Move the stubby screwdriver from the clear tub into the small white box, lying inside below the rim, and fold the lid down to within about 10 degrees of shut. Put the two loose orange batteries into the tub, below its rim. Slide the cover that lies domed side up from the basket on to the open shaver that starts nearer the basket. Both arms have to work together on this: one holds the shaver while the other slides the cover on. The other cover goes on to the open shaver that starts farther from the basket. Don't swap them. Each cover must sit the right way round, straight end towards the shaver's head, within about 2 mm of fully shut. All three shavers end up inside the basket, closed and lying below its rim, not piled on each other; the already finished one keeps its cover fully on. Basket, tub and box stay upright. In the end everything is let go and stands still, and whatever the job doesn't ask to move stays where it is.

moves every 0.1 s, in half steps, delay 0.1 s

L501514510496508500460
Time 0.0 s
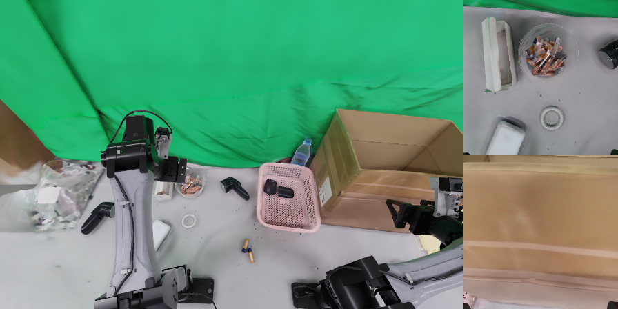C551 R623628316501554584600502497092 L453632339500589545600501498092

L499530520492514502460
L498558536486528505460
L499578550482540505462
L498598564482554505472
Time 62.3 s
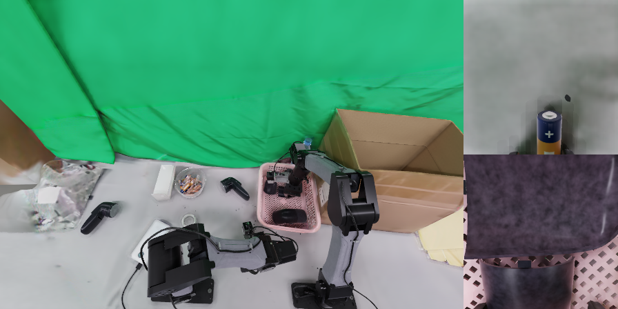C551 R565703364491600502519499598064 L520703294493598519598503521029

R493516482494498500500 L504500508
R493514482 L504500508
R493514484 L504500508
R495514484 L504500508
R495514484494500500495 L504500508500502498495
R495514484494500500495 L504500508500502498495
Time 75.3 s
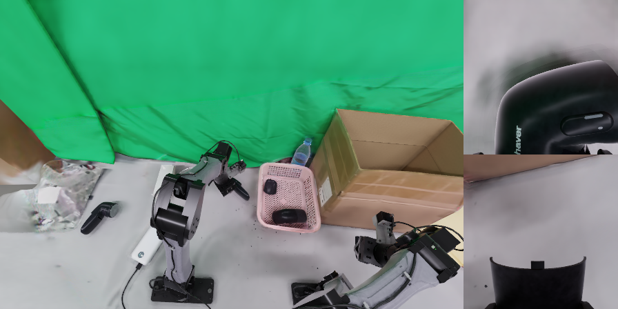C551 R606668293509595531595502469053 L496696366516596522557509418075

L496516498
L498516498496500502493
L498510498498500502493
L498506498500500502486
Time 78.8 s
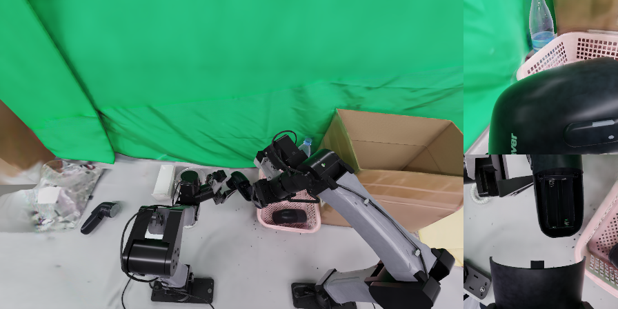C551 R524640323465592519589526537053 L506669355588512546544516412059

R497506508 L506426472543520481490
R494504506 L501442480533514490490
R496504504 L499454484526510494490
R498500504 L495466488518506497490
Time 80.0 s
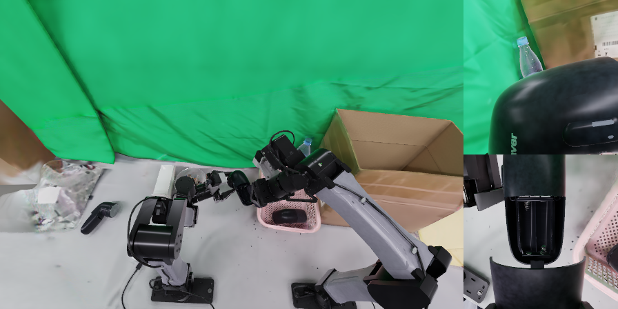C551 R523641324466592520590525537053 L507661352592499540538527412059

L498496500
hold
hold
hold
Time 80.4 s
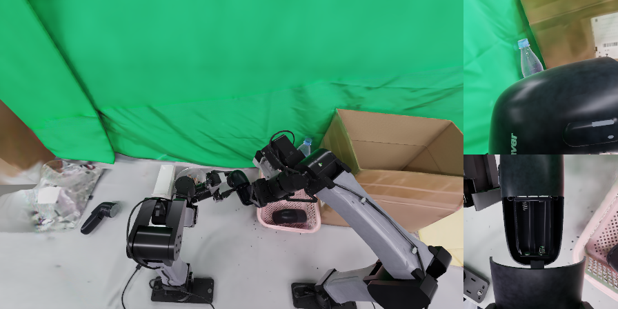C551 R523641324466592520590525537053 L507660352592499540539528412059

hold
R492520500498498502500
R484538503
R476560503498496500500
R472568500498494500500
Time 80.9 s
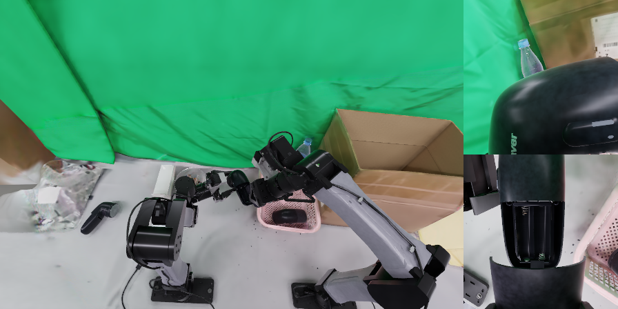C551 R522645325466592520590525537053 L507660352592499540539528412059

R472558500500494502500
R474548504
R482530503
R488518501
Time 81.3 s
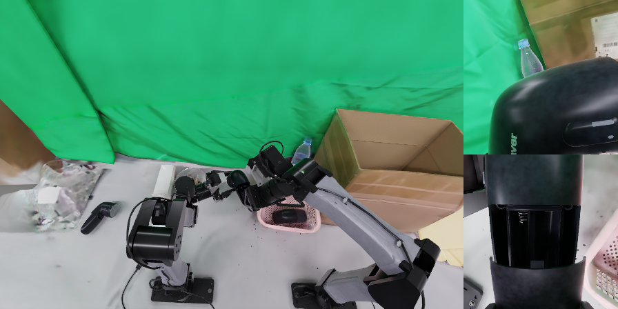C551 R519652326465592520588525540053 L507660352592499540539528412059

R494514498
R498514494
R500516492
R502516492
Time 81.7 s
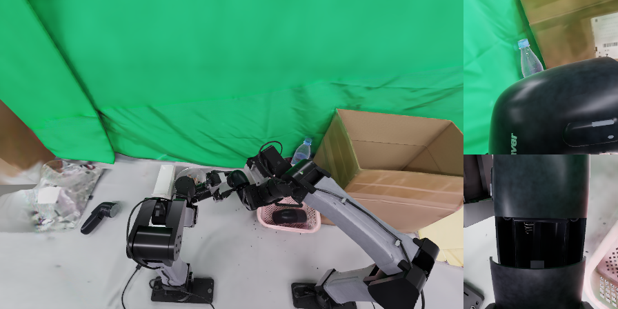C551 R518652327464591520588526540053 L507660352592499540539528412059

R502514492
R500508494
R500504496
hold
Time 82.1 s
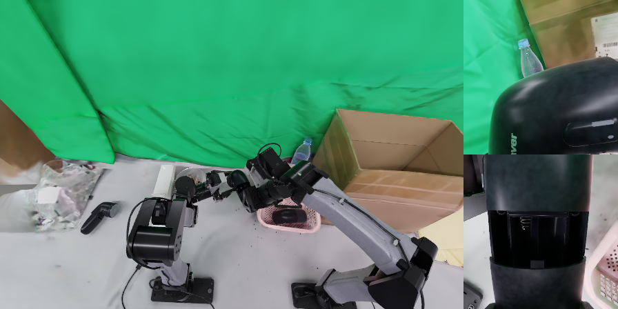C551 R518654326465592519588525540053 L507660352592499540539528412059

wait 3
R498496504498500498500
R497494508496502494500
R493490516496502494500
R493484520496500496500
R495486522 L504498498
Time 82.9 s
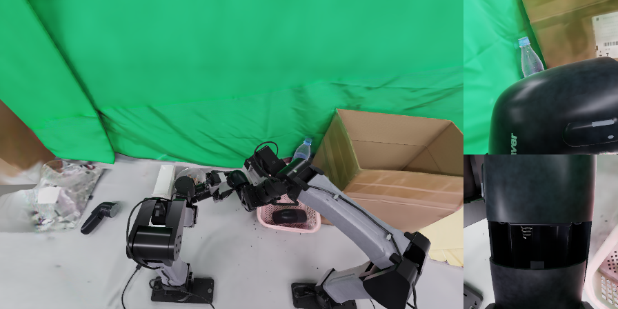C551 R517654327467593517589524538053 L506661352591499541539527412059

R494486526498500498500 L508496494
R492486533 L511496485504508500490
R491484541 L517496477506514502490
R489482543506498502500 L522494467508522502490
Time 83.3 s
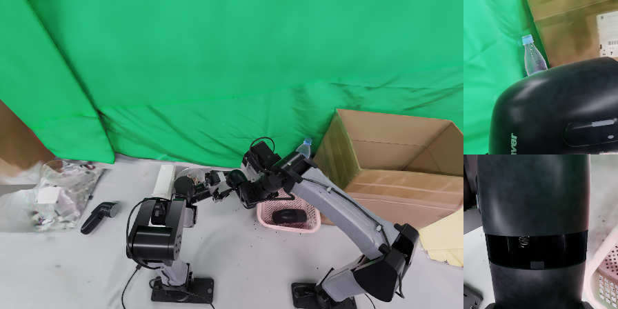C551 R516654330470594514590523537053 L505661353590500543541527413059

R489482545510498501500 L527494454510528503490
R489482543514500505500 L529492450510532503490
R487484545516502507500 L531492446512532503490
R491486543518504507500 L527492454512528503490
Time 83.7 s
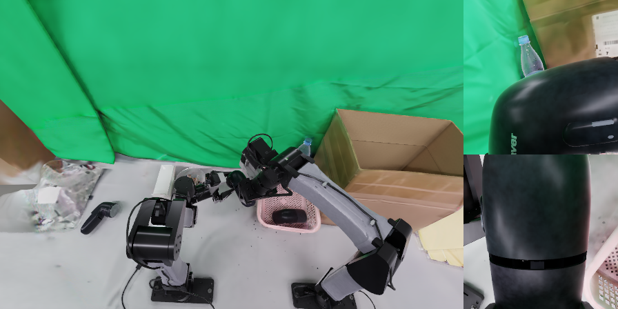C551 R515654331470594513590523538053 L506661351592500539538527411059

R491486541523504509500 L525490458512526501490
R491488541525506508500 L524490460512524501490
R492488541527506510500 L524490460510524501490
R496486528516504507500 L513490481506512500490
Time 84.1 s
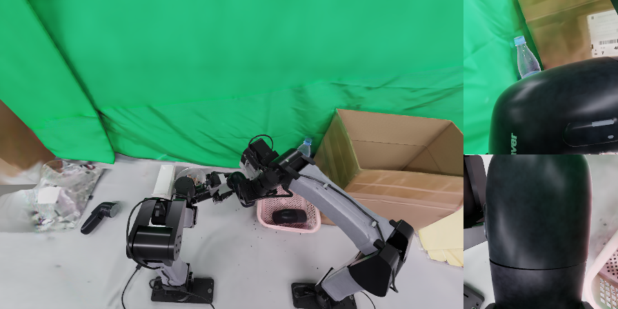C551 R515654330468594515589524538053 L506662351592500539537528411059

R499482516508500503500 L504490500502502498490
R497482516508500503500 L502490502
R497482516508500503500 L504490500
R497482516508500503500 L504490500
R497482518508502503500 L504490500
R497482518508502503500 L504490500
R497482518508502503500 L502490500
R497482516506500504500 L502490500
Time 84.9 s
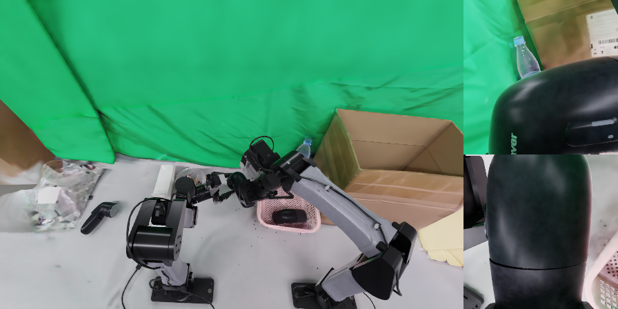C551 R515654330468594516589524538053 L507662351592500539537528411059

R497484516506500504500 L502492500
R497486516506500502500 L502494500
R497490516506500502500
R497492514506500502500
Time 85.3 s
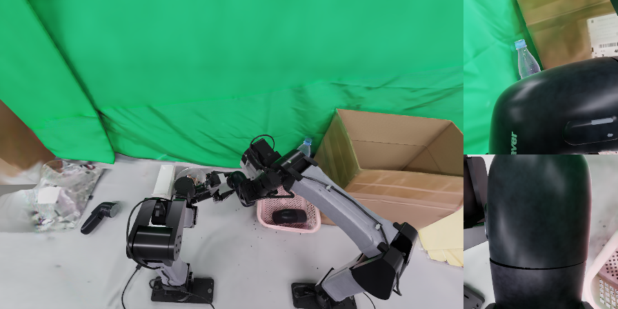C551 R515653331468593516589524538053 L507660351592498539538528412059

R497496512 L502504498
R497496512 L502504498
R497496512 L502504498
R495496510 L502504498
R497498510 L502506496
R497498510 L502506496
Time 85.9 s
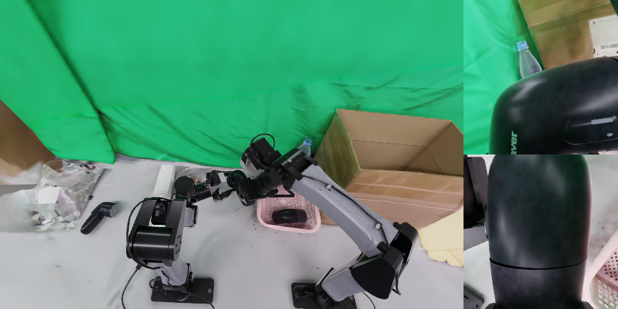C551 R516653331468593516589524539053 L507660351592498539538528412059

R497498510 L502506496
R497498508 L502506496
R497498508 L502506496
R497498508 L502506496
R497498508 L502506496
R497498508 L502506496
R497498508 L502506496
R497498508 L502504496
R497496508 L502504496
R496496506 L502504496
R496498504502502502515 L498504502500498500490
R496498500502500502515 L495502508498494500490
R503504486494500498509 L493502512498490500490
R519524447477496489500 L484498527500480498490
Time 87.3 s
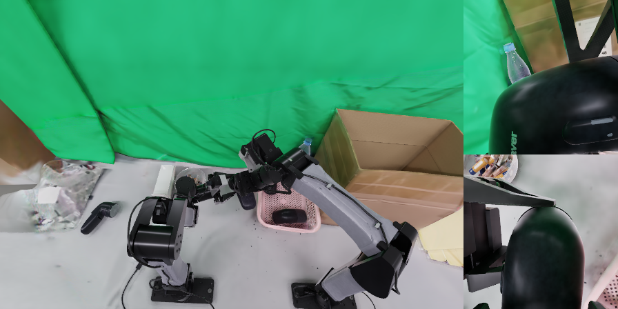C551 R512649340462587530588525539067 L509661348595499532531528409059

R526532432469494486500 L480498533498478498490
R527536426467494484500 L480498533498476498490
R537518416465494482500 L480498533498476498490
R544500407465492482500 L480498535498476498490
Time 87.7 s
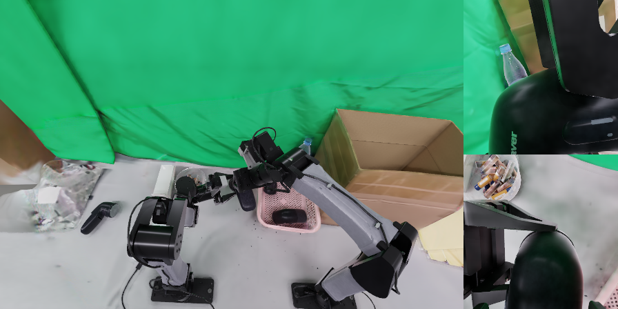C551 R511647342461586533588525540067 L509661348595499531530528409059

R559494386465494482500 L499502544492476504490
R572502361463494480500 L519506553487476513490
R598518332461496480500 L542506560481478521490
R621530316461498480500 L554498567482480527490
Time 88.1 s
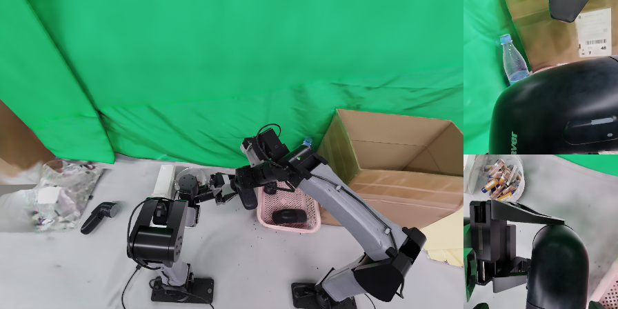C551 R514640338459584535588526540067 L513663350594505533531524408059

R651554318457504481500 L562508566478480535490
R670568337455512481500 L566522564473478544490
R683584354457518481500 L569528554469480552490
R681590356457520481500 L569528550470480558490
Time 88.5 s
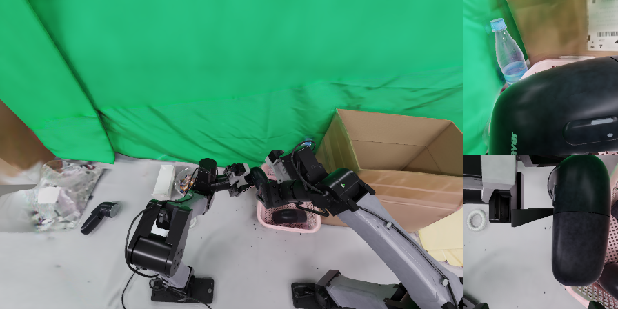C551 R536641325463584541592525531067 L527662357592524532528519406059

R667594353459520483500 L569536544470482564490
R657596352461522484500 L568550538468482572490
R641600351461524484500 L566562530467482578490
R625602352461524484500 L561558522469482582490
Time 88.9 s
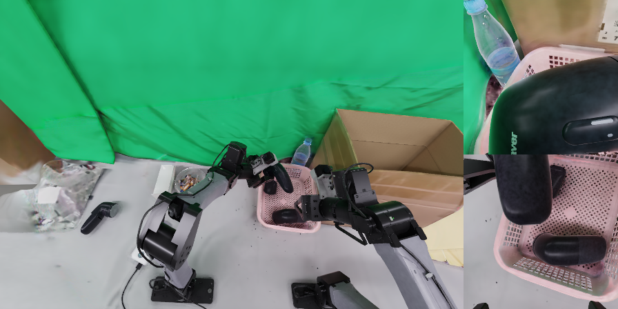C551 R567647318482583552598518506067 L544664363581552528524515404059

R601602359455522489500 L549554517475484582490
R582602369452520495500 L539552512479484581490
R565602378450514503500 L524556506483484579490
R549602385451510511500 L514558503487486577490
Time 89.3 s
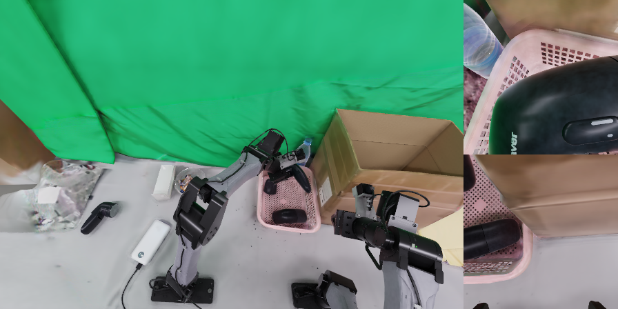C551 R595654308512586550597501476067 L560668365558578522521512403059

R530596396457504519500 L494578498482488569490
R513590413464498526500 L478594495480488563490
R488578437474492530500 L460608494477488556490
R469564456482488531500 L456610495479490545490
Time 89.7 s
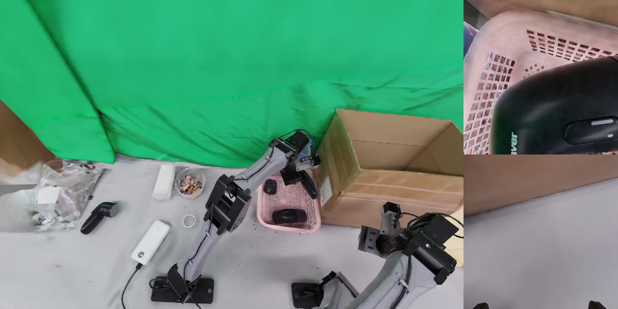C551 R615663295526591533591488461067 L564684365533594513518507402059

R440550476488484533500 L460594494488490533490
R425544483492484537500 L470576498495492520490
R415542485492488539500 L478556505501492512490
R411544483493490543500 L489544513506494508490
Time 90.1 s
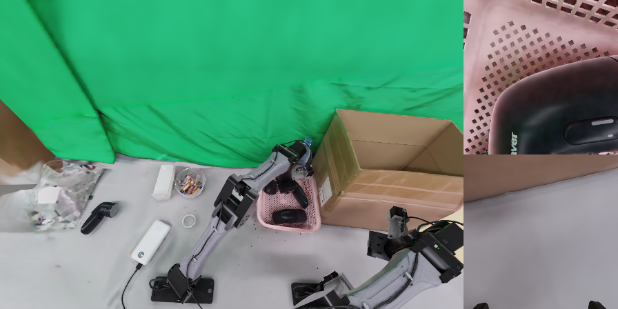C551 R618663295528590533592484464067 L560697362523597505518501402059

R409544484493492543500 L495520520510494503490
R409544482493492545500 L497508520510494503490
R413538481492494541500 L497508520510494503490
R421530479492494539500 L495508520510494503490
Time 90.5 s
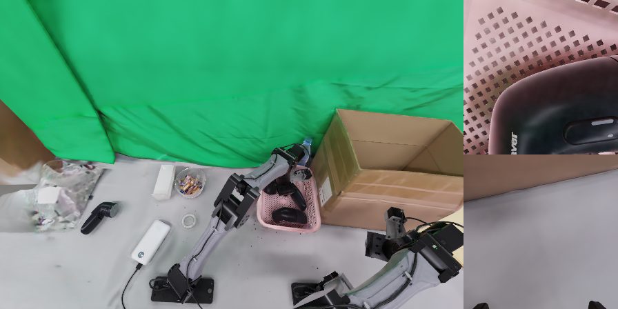C551 R616665295524591534593489466067 L560698362523597505518501402059

R428526476490496535500 L495508520510494503514
R436522476490498531500 L495508518510494503509
R444518475490500525500 L495506518508494503505
R454516477489500521500 L495500510506496504500
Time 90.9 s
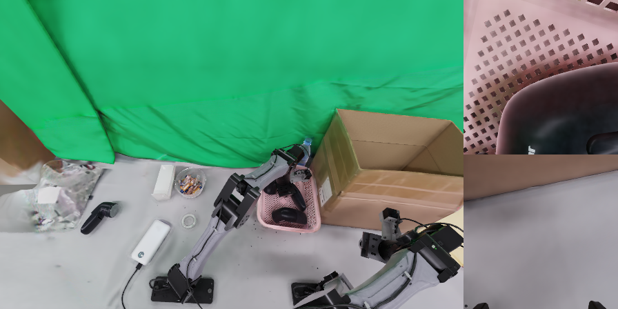C551 R612667295516592535595495468067 L560699363523597509519504402068

R463514478489500517500 L494498506
R471510484491500513500 L494498502
R479506487495500510500 L496498498
R487504491496500506500 L496498496
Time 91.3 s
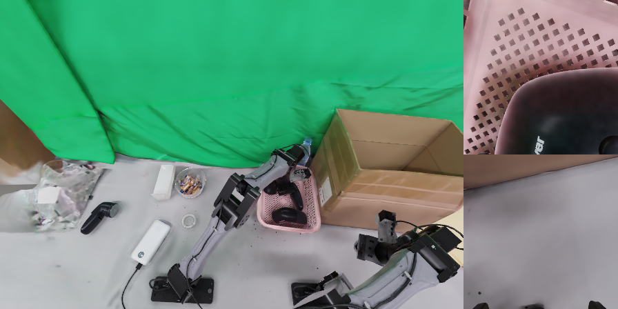C551 R607668293510594532595501468067 L559699365522597511521507402068

R494502494 L498498496
L498498496
L498498496
L498498496
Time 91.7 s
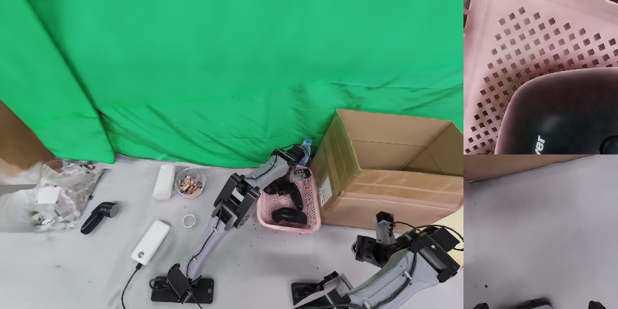C551 R606669293508595531595502468067 L559699365522597511521507402068

L498498496
L498498496
L498498496
L498498496
L500496496
L500496498
L500494498
L502494500
L498472498
L494448496
L496416498504498496500
L504384504507494490500
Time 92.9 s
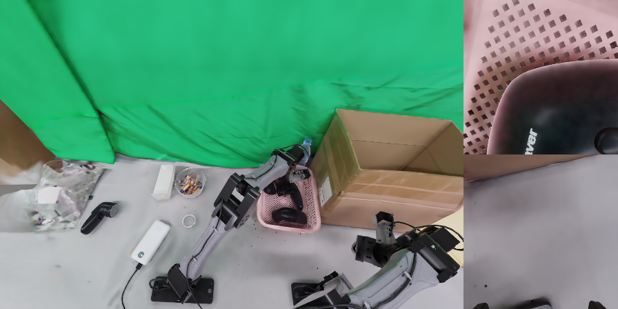C551 R606669293508595531595502469067 L558698364520598510521505402068

L500382498509474485493
L493396488507454486493
L476426469503428484486
L472450462503408482486
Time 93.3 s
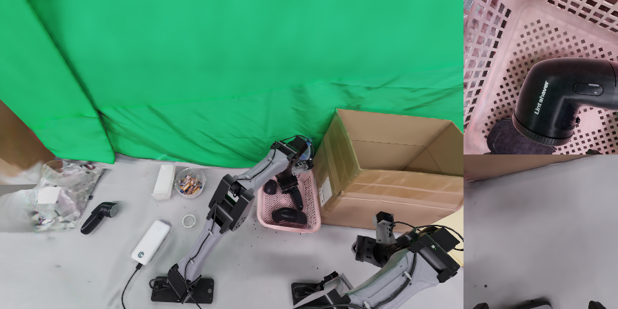C551 R606669293508595531595502469067 L555681359522596517542506410053

L468476462507392478486
L476480475516384471486
L483492491522388469486
L488498503526396468486
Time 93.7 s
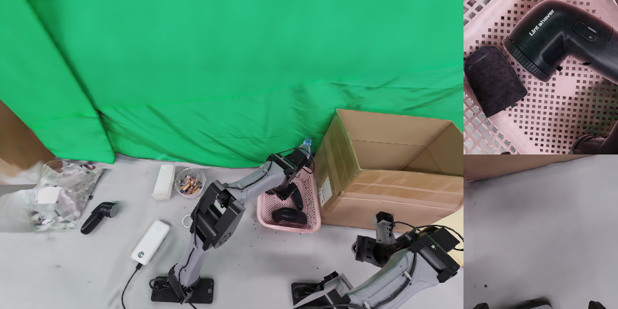C551 R606669293508595531595502469067 L548682349516595526577505437034

L497498516526416470487
L499496522524432474493
L508486530521456479500
L510480529519472485500
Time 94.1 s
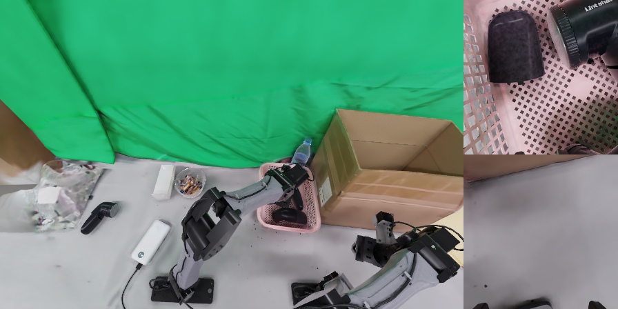C551 R606669293508595531595502469067 L545685347511592538594503467022

L512476527515484487500
L511478521513490491500
L509482517512494493500
L509482517512496493500
